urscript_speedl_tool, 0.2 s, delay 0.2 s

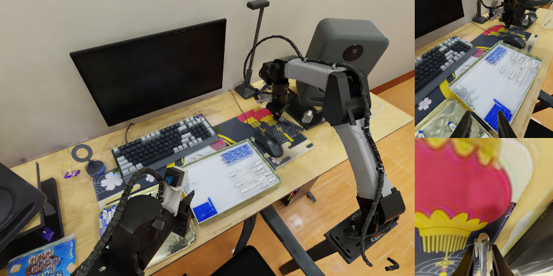R 304 620 642, 25 97 6, 63 -21 75, 22. L -54 476 221, 38 43 82, 91 0 -42, 31. Camera 644, 0 77 64, 100 0 0

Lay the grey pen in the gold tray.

speedl(in_tool([0.000, 0.002, -0.003, 0.00, 0.00, 0.00]), a=5) # right
rq_move(244) # right
speedl(in_tool([0.000, 0.000, 0.000, 0.00, 0.00, 0.00]), a=5) # left
rq_move(168) # left
